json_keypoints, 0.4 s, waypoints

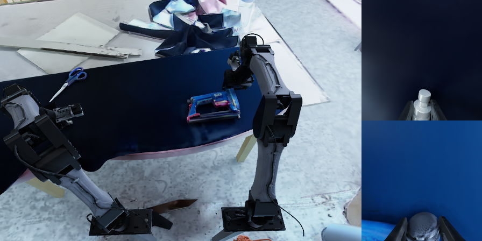R 494 -194 127, 26 23 -94, 10 -97 -21, 44. L 351 466 105, 39 -13 -91, -88 -33 -33, 23. Camera -118 22 831, 54 -1 -84, -2 -100 0
{"right": {"points": [462.1, -221.3, 239.3, 490.5, -163.1, 133.4, 496.5, -224.9, 120.1]}, "left": {"points": [304.1, 482.0, 214.6, 331.7, 459.0, 98.1, 369.9, 473.4, 112.3]}}

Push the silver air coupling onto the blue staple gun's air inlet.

{"right": {"points": [462.1, -221.3, 239.3, 491.2, -170.8, 131.8, 495.8, -217.2, 121.7]}, "left": {"points": [304.6, 475.3, 214.3, 339.5, 460.4, 99.5, 365.0, 474.1, 109.5]}}
